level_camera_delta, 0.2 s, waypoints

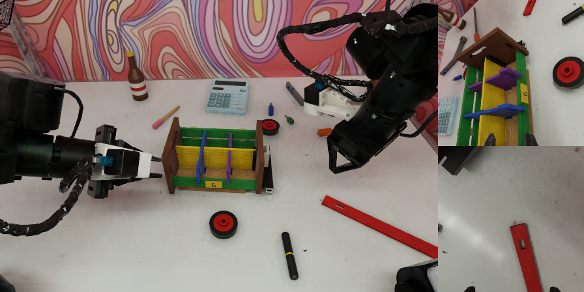R 207 355 346, -12 98 19, 78 -3 63, 49. L -114 335 317, 82 48 30, -11 65 -75, 22. Camera 495, -2 68 74, 100 3 0

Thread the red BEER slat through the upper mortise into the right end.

R517506488498482501501 L502488494512501510501
